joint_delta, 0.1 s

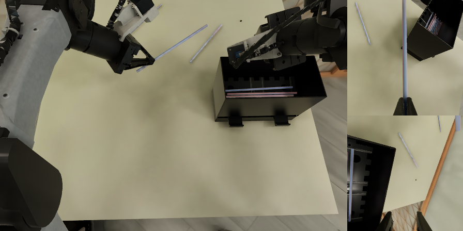R joints 5 97 91 -48 -7 -100, 438 -170 233, 57 17 -80, 76 24 60, 30. L joints -5 115 108 -69 45 43, 419 74 209, 11 -72 -68, -83 -45 34, 5. Camera 101 44 654, 38 -4 -92, -5 -100 2

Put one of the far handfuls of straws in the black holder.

R550416387725442472506 L499477498506526496497
